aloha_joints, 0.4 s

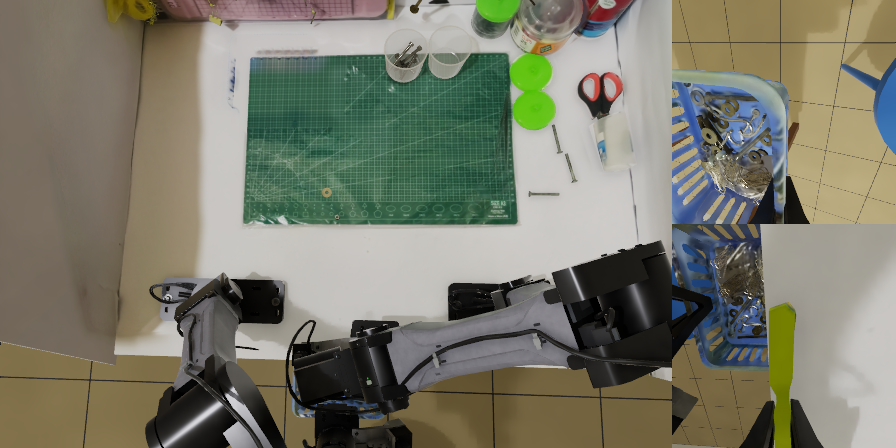R joints 107 84 45 -48 -2 18, -80 -13 26, -5 4 -100, 100 -1 -5, 13. L joints -141 118 58 -44 -10 -53, -181 41 -69, 31 0 -95, -95 0 -31, 3. Camera -13 -8 844, 16 7 -98, 2 -100 -6
[-2.465, 2.055, 1.015, -0.767, -0.176, -0.929, 0.04, 1.871, 1.460, 0.787, -0.838, -0.032, 0.309, 0.14]

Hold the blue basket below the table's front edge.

[-2.465, 2.055, 1.015, -0.767, -0.176, -0.929, 0.00, 1.870, 1.438, 0.786, -0.843, -0.094, 0.260, 0.00]
